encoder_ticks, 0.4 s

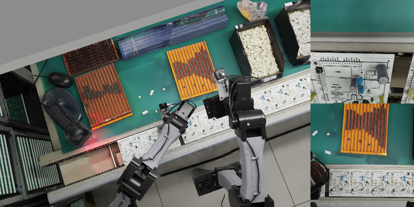R joints -13 77 98 -83 -5 -13, 280 -277 316, 46 -2 -89, 1 -100 2, 92. L joints -54 128 98 -63 -1 -54, 245 -100 26, -2 6 -100, -1 -100 -6, 6. Camera 149 -5 1337, 18 -6 -98, -33 -94 0
1899,2925,3163,1102,1996,1904,92,1431,3500,3165,1329,2042,1432,6

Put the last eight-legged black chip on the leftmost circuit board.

1899,2925,3163,1102,1996,1904,92,1421,3498,3161,1369,2055,1416,0
